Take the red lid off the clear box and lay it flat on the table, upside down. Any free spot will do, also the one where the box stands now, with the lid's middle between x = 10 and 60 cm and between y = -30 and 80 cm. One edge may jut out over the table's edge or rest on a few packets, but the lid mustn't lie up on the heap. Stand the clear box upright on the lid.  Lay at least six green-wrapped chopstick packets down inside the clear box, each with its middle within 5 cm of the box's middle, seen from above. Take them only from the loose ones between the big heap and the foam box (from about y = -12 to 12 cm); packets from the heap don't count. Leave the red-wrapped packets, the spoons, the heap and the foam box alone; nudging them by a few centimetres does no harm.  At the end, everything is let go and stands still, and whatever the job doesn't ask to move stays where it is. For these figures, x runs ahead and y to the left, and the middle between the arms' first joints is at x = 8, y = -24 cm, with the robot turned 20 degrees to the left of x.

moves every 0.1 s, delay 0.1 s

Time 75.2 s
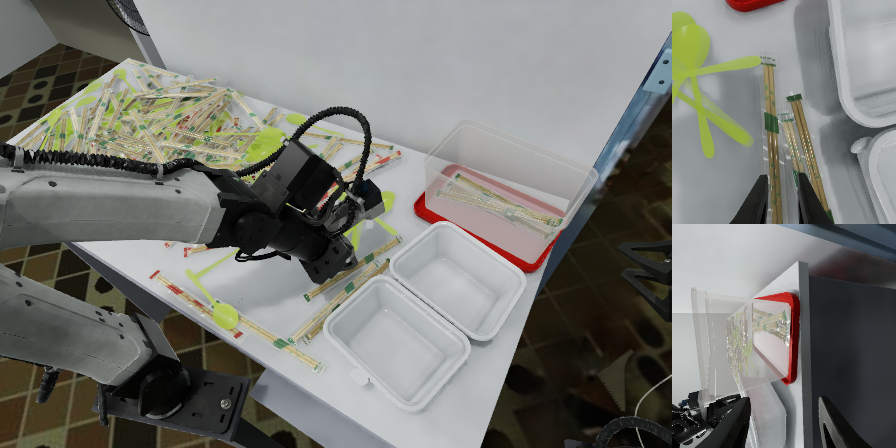C553 R588629323450544574537589473049 L493635332547586521551494414021

L505510513510495496500
L506501514509496497500
L505496514509496498500
L504494514508496499500
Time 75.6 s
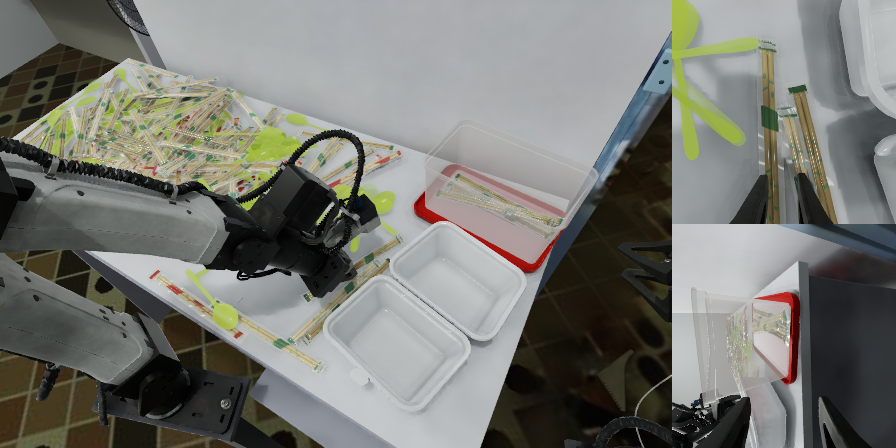C553 R588629323450544574537589473049 L493640331549584524552494415021

L502496512507497500500
L501497510506497500500
L500498510505497501500
L499499508504497501500
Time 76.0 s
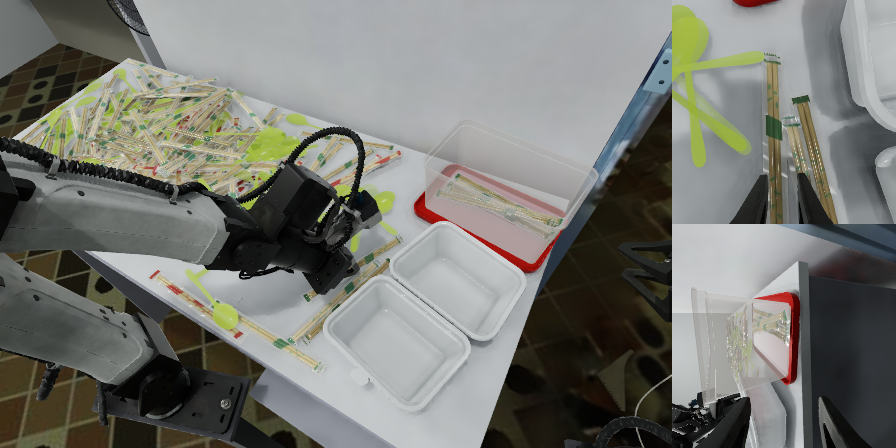C553 R588629323450544574537589473049 L494639333550582527552495415021

L499499505503498501500
L500499503
hold
hold
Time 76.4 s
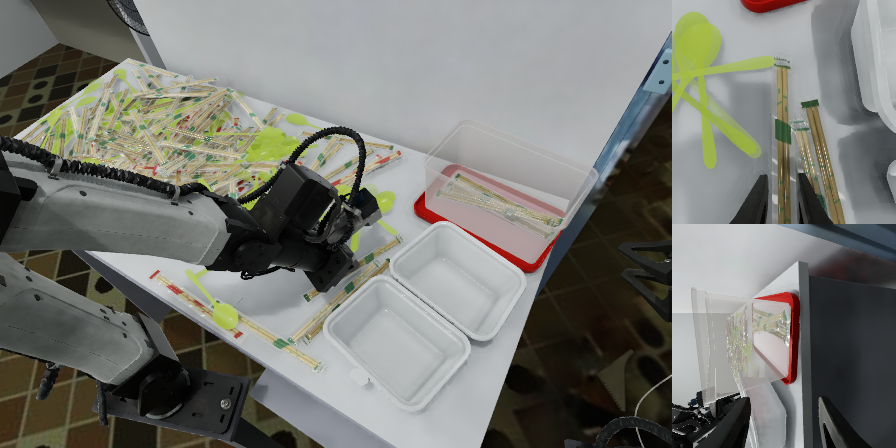C553 R588629323450544574537589473049 L494639335549582531554499416021

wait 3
L499503499
L499506499
L498510498
L499513499
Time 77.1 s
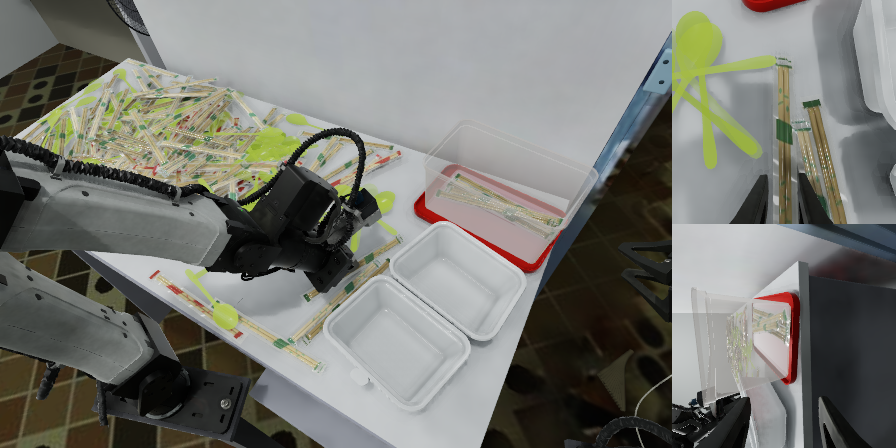C553 R588629323450544574537589473049 L493640334548582531555500416021

L500512500
L502510501
L502506502
L502503502
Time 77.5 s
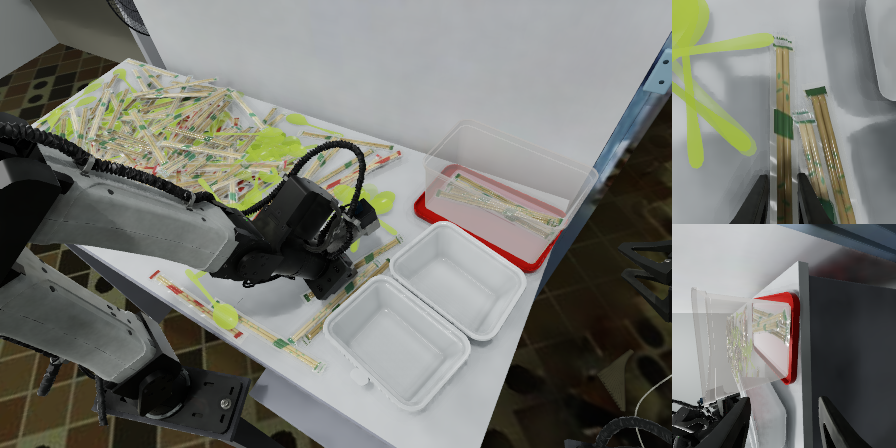C553 R588629323450544574537589473049 L493644334548582531555499416021

L501503500
L499503499
L499503499499500501487
L498503498499500501487
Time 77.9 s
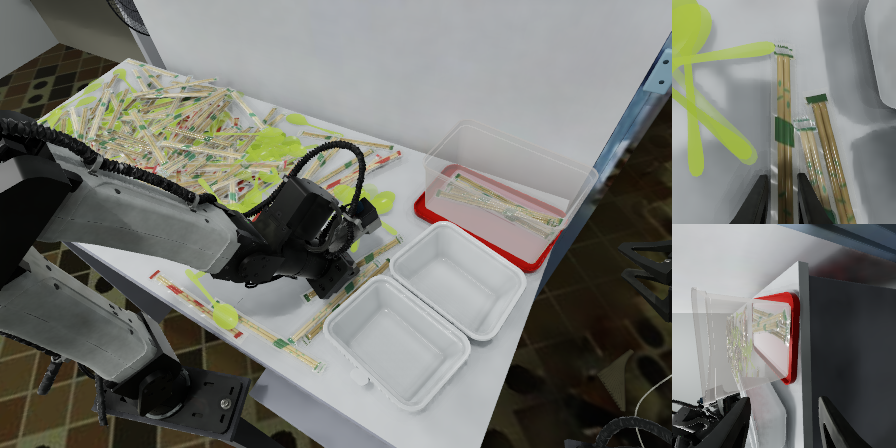C553 R588629323450544574537589473049 L494644335549581532555500416017

L498503498499500501495
L498503498
L498503498
L498503498
L498502498
L498503498
L498502498
L498502498
L498502498
L498502498
L498502498
L498502498
L498502498
L498502498
L498502498
L498502498
L497496498
L496489497
L495473496
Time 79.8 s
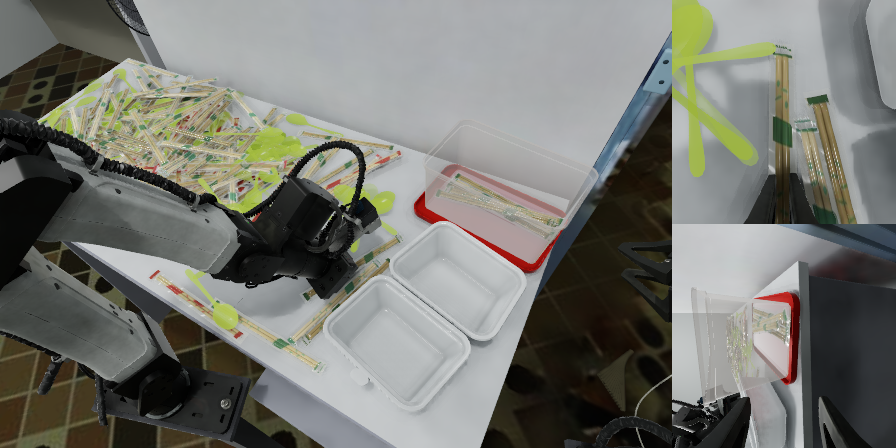C553 R588629323450544574537589473049 L494644335549581532555500416009

L495455497
L503436503
L516419513502500497500
L525416518503502496500
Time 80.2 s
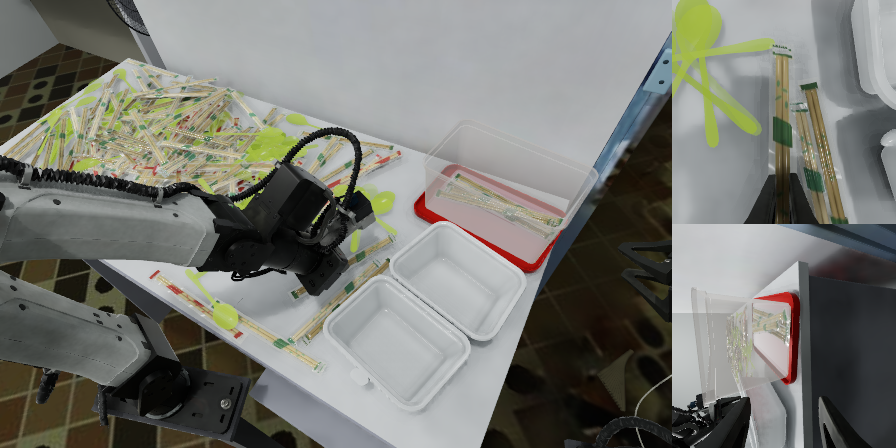C553 R588629323450544574537589473049 L491635333546584529555499416009

L527422516503504498500
L535437515505512500500
L545449516506518501500
L556465518509526502500
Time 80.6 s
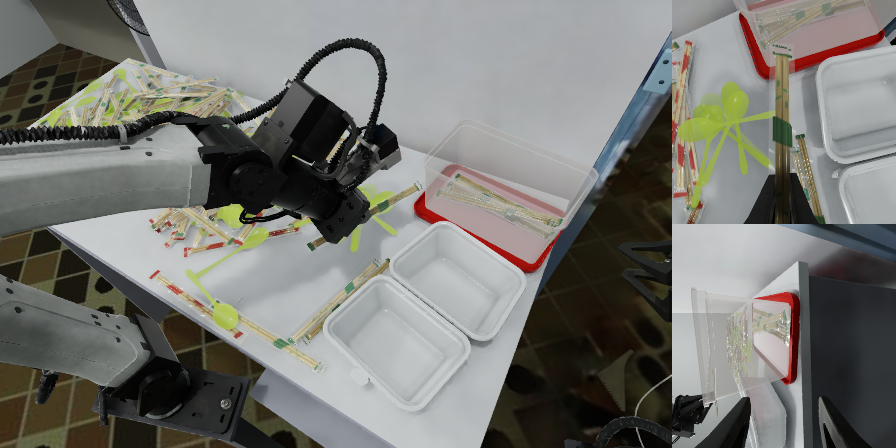C553 R588629323450544574537589473049 L502614340549582531551502414009

L563471519511532501500
L570474520513539499500
L574475522515543498500
L575478523516546497500
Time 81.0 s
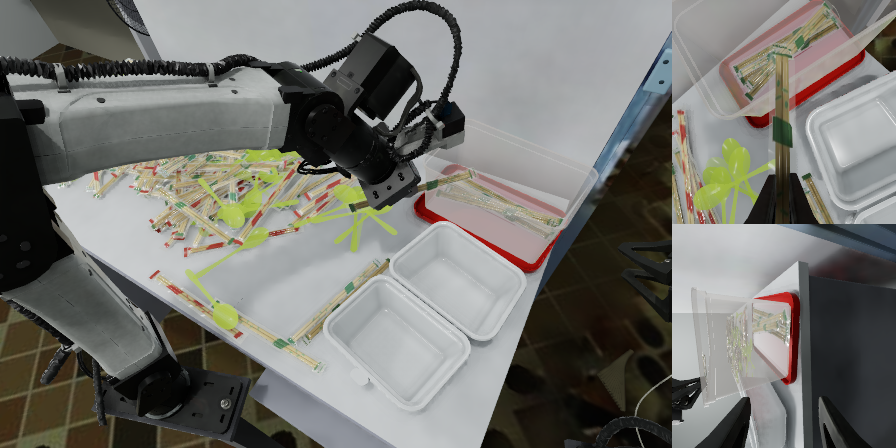C553 R588629323450544574537589473049 L520611347551583523526510404009

L575480521516547497500
L568482517515545497500
L561483513513543497500
L543484505510534497500
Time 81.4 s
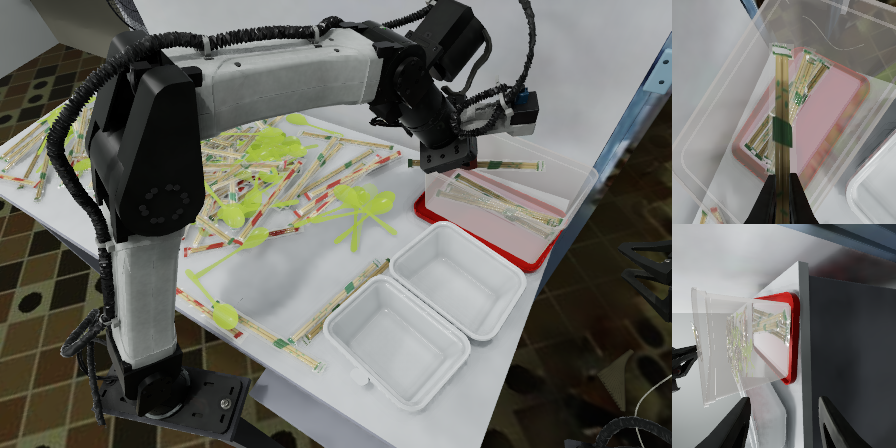C553 R588629323450544574537589473049 L543610357556582512486523404009

L529485501507527497500
L513487494503518498500
L509485494502512497500
L506485494501509496500
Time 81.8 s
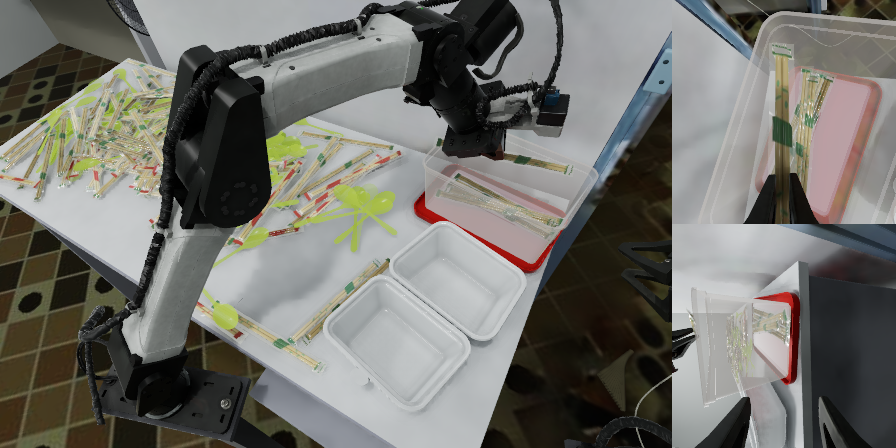C553 R588629323450544574537589473049 L551611359557582505466529411009

L507485495500507495500
L508483497500506494500
L509483498500505494500
L507485499501504495500
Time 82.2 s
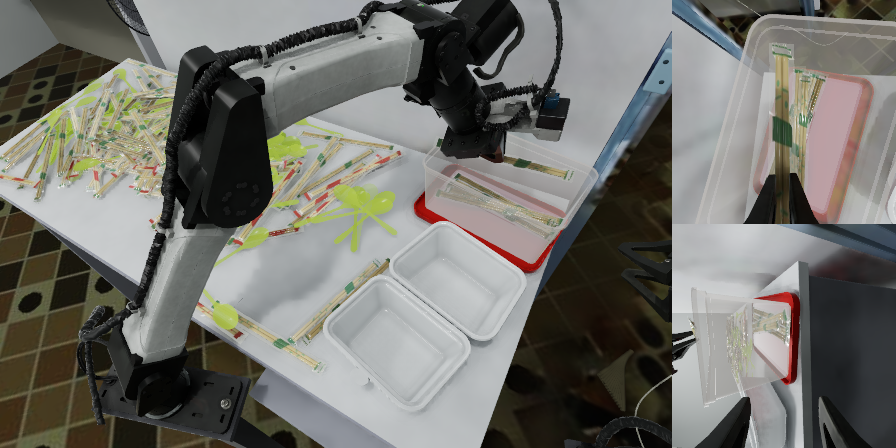C553 R588629323450544574537589473049 L551610358557582502462529412010

L504492500500502497500
hold
hold
hold
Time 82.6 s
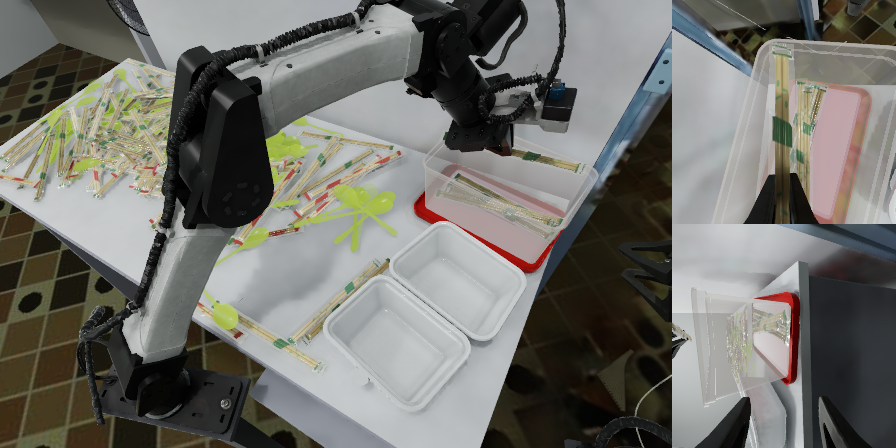C553 R588629323450544574537589473049 L553607358560580501461531413010

hold
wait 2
L502506504500500501500
L505511505499501502500
L508522509498502504500
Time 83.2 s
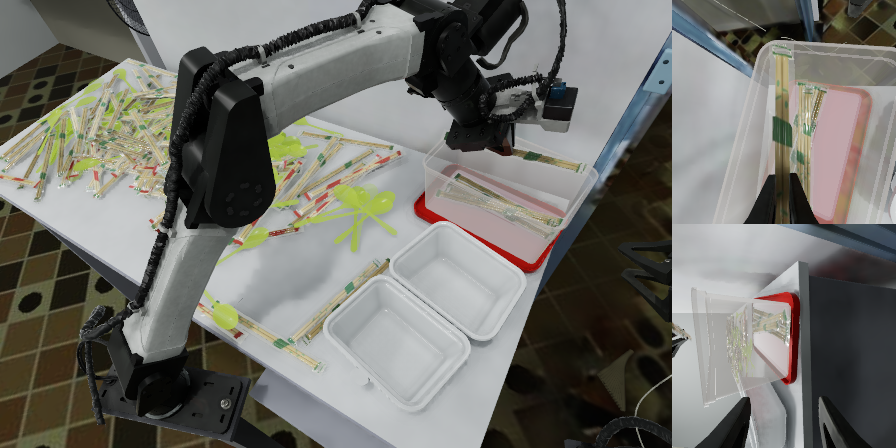C553 R588629323450544574537589473049 L554607358560580501460531413010

L508531509497503506500
L505537507496503506500
L501539505496503507500
L498536503494502505500
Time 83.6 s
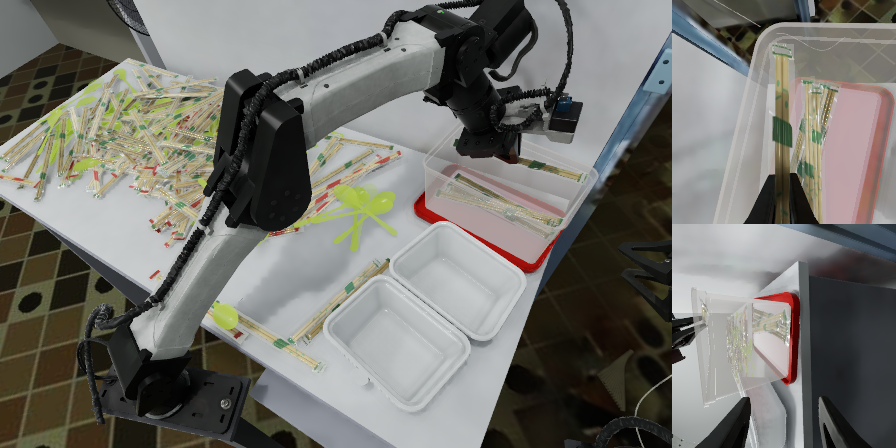C553 R588629323450544574537589473049 L558615361558582498457528414010

L498532504494501503500
L496529502492500502500
L496527502491499501500
L497525501491498500500
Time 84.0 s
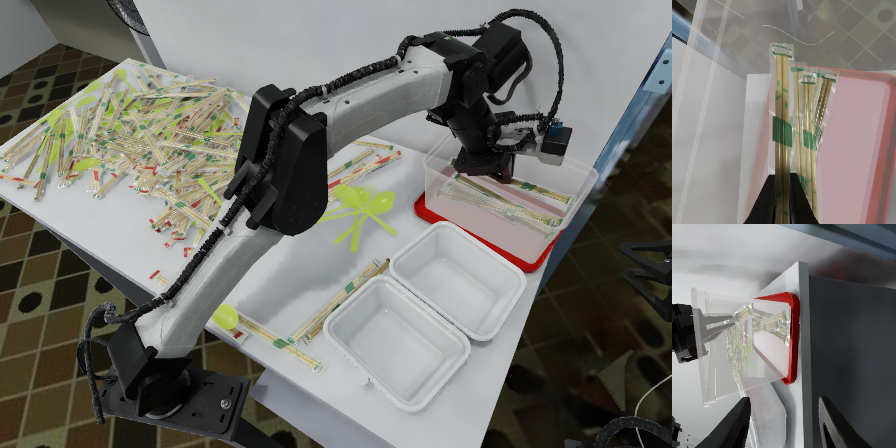C553 R588629323450544574537589473049 L558627361553584491454520413010

L497523500492497499500
L498520499493497499500
L499521499494496499500
L501513501496497498500
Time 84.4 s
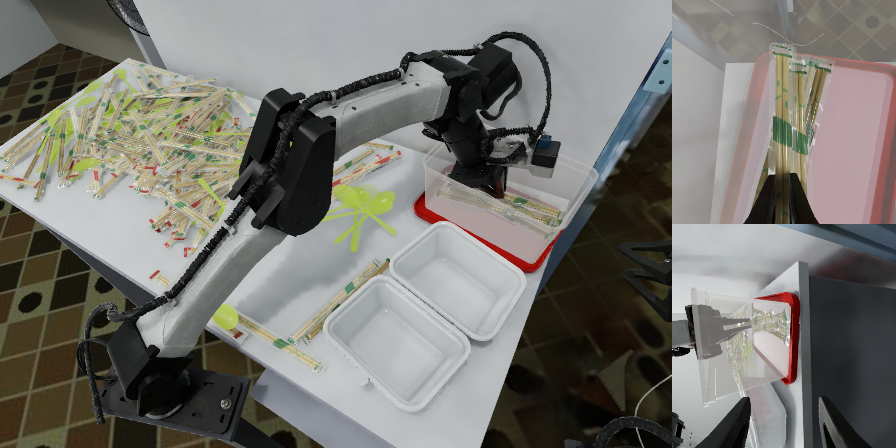C553 R588629323450544574537589473049 L557634360552584485455513412010

L501511502496497498500
L501506503497497498500
L500506503498497499500
L499507503498497499500
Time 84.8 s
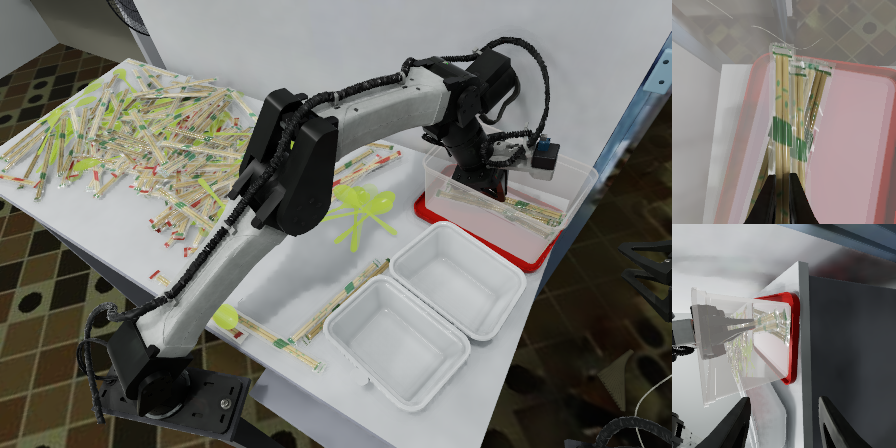C553 R588629323450544574537589473049 L558636359553583484455512411010

L498508503498498500500
L498507503498498500511
L498504503499498500511
L499504502499498500507
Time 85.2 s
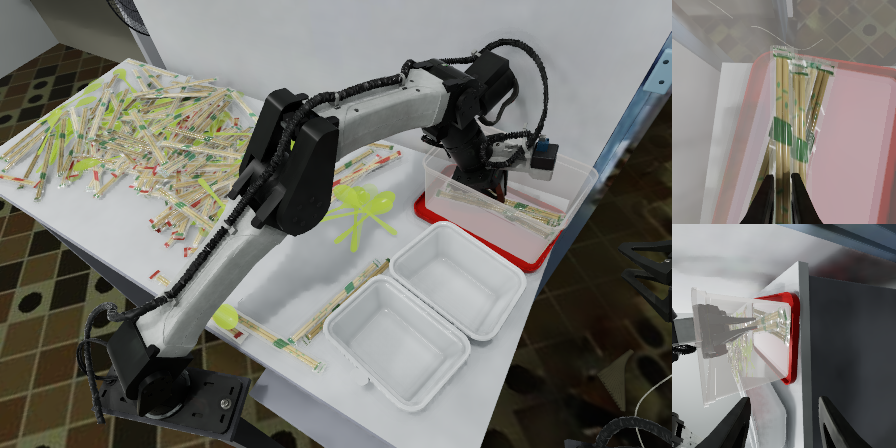C553 R588629323450544574537589473049 L558637360554583484457511411016

L499503501
hold
hold
hold
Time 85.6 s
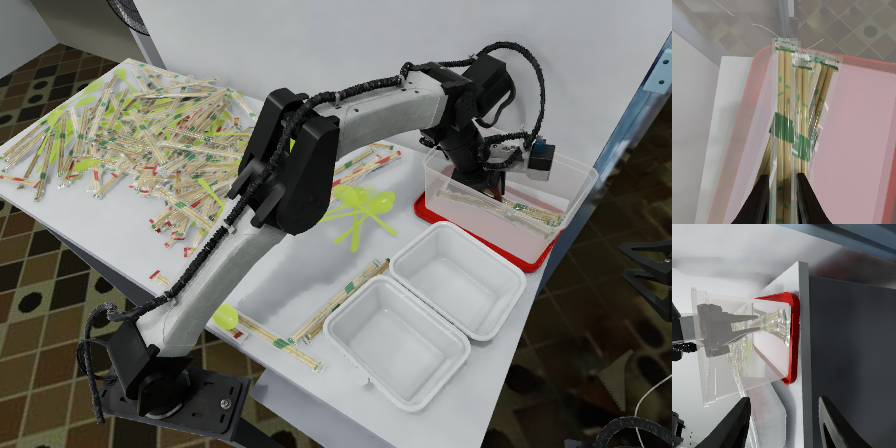C553 R588629323450544574537589473049 L557638360554583484458510410019

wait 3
L500493501502501500500
L500486501504502500500
L500469503509503500500
L499453504513504500500
L496438502516503499500
L492428498516501498500
L485414492514499495500
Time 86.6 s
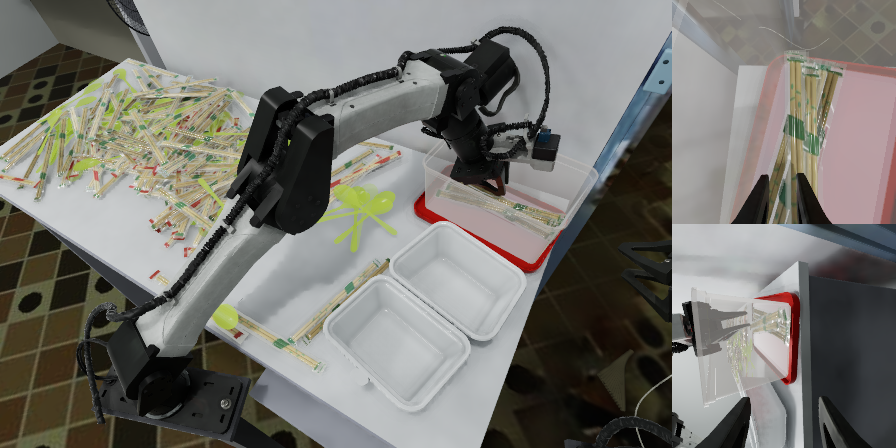C553 R588629323450544574537589473049 L558631362555583488457516411019

L482404486512497491500
L469413481504487491514
L460426481497477491514
L450441483489468492522
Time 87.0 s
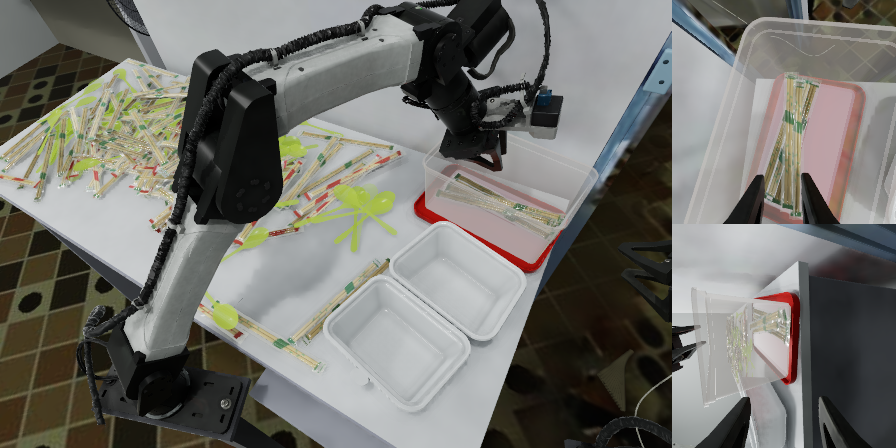C553 R588629323450544574537589473049 L550611357559580494463520409029

L448448487486463492516
L452454494487463492521
L458457498489465493513
L471464500494473494506
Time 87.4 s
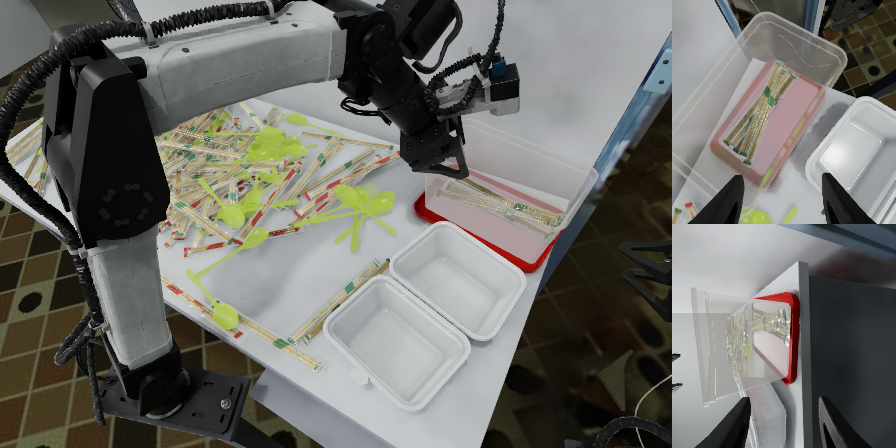C553 R588629323450544574537589473049 L533600349562578499494504400057

L480472501497480495500
L488480504500487497500
L492484506503491498500
L494484506505494498500
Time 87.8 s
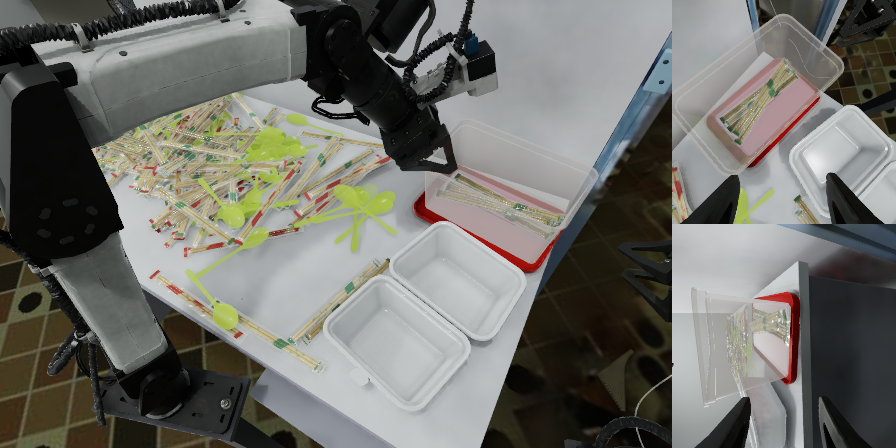C553 R588629323450544574537589473049 L528596348564577502511494401060

L494484506506495498500
L494484506507496498500
L494483506507496498500
L495483505506497498500
